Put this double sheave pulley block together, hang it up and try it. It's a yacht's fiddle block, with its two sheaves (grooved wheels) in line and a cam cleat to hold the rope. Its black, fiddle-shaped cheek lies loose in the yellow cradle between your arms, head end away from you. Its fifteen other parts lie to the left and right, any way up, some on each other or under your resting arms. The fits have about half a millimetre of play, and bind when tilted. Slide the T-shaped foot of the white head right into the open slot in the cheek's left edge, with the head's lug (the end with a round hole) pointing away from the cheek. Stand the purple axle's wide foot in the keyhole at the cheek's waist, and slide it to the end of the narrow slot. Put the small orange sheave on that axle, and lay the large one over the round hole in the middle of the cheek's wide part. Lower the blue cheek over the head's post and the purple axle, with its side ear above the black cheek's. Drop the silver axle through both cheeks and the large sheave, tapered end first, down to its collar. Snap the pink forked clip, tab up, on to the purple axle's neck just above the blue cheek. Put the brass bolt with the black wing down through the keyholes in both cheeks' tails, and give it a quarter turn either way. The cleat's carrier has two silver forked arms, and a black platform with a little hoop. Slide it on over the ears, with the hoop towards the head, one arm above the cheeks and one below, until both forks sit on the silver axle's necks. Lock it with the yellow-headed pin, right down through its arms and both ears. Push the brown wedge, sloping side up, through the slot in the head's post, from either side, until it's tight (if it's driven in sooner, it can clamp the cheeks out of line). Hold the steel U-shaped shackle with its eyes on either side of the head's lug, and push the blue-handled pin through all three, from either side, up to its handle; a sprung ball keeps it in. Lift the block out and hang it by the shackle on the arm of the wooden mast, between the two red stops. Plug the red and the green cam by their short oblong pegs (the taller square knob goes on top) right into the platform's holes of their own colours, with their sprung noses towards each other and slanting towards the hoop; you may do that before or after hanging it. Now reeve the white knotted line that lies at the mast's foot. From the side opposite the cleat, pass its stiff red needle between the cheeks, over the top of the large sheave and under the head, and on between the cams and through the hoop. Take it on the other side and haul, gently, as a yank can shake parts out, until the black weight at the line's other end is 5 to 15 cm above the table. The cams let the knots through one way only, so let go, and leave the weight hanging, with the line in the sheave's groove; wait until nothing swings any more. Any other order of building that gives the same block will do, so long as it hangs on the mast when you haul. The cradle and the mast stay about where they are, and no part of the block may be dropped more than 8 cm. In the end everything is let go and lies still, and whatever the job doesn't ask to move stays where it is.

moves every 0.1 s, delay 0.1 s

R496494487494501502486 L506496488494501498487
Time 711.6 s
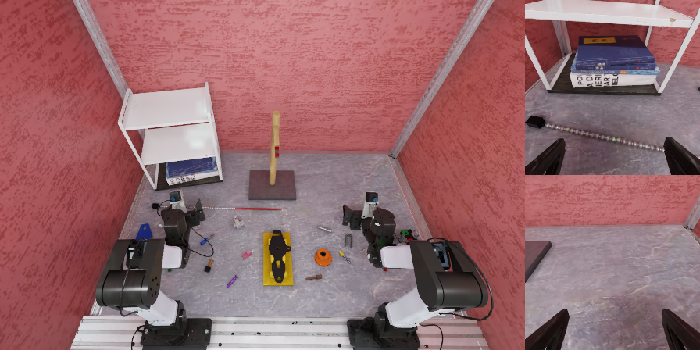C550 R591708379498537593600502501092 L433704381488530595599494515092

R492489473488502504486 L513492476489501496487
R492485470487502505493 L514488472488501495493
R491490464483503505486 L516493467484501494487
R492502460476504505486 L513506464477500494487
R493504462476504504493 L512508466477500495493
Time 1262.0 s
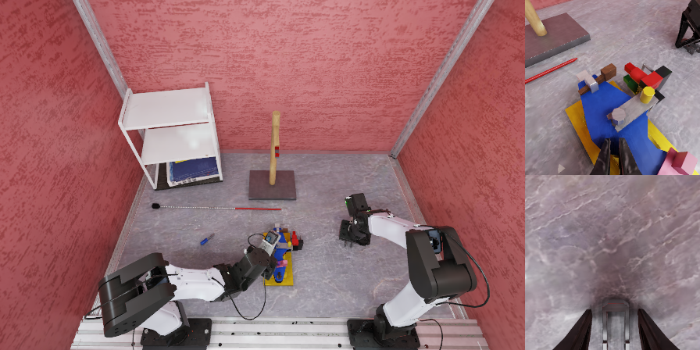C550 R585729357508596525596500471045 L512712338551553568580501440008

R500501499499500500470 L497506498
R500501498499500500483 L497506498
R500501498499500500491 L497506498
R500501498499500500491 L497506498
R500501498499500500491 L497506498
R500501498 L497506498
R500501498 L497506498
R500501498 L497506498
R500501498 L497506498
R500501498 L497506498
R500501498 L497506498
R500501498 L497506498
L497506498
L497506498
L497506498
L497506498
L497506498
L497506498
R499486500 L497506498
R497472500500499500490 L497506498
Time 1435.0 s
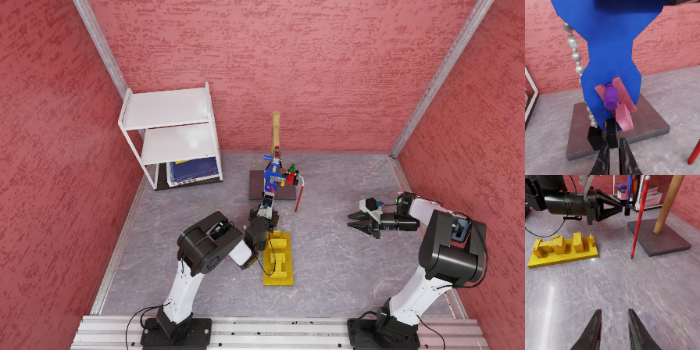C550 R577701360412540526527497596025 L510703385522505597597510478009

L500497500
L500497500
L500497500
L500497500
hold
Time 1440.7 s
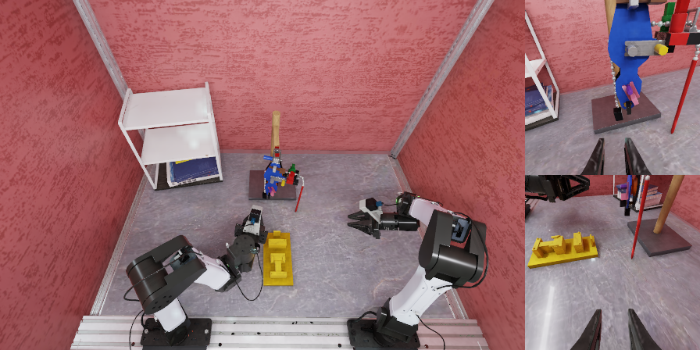C550 R577701360412540526527497596025 L499690364522505597597512478019

hold
hold
hold
hold
hold
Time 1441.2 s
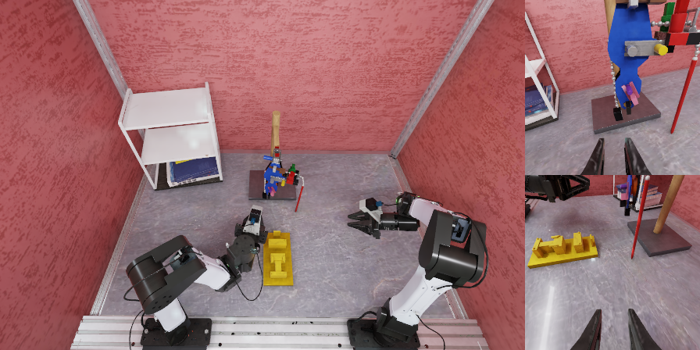C550 R577701360412540526527497596025 L499690364522505597597511477019

hold
hold
hold
hold
hold
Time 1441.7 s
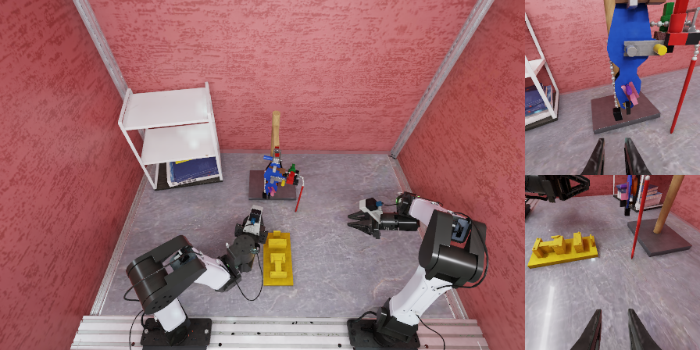C550 R577701360412540526527497596025 L499690364522505597597511477019

hold
hold
hold
hold
hold
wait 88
done
